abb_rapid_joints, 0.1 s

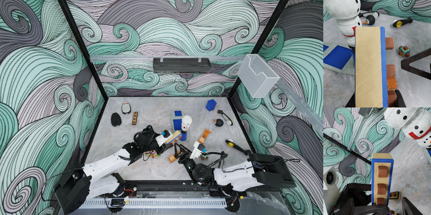R joints 84 77 16 62 58 55, 176 -31 188, 91 42 1, 25 -51 -83, 59. L joints -44 65 32 5 19 10, 208 20 159, 38 -81 -44, -91 -42 0, 43. Camera -138 68 869, 66 -1 -75, 0 -100 0
T_ROB_R: MoveAbsJ [83.6,77.2,15.5,62.3,58.2,55.4], vmax, fine, tool0;
T_ROB_R: g_MoveTo 59.1;
T_ROB_L: MoveAbsJ [-43.7,65.0,31.6,5.2,18.8,9.6], vmax, fine, tool0;
T_ROB_L: g_MoveTo 42.8;

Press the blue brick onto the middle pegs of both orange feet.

T_ROB_R: g_MoveTo 58.0;
T_ROB_L: MoveAbsJ [-43.5,65.0,31.7,6.6,19.2,9.3], vmax, fine, tool0;
T_ROB_L: g_MoveTo 0.0;
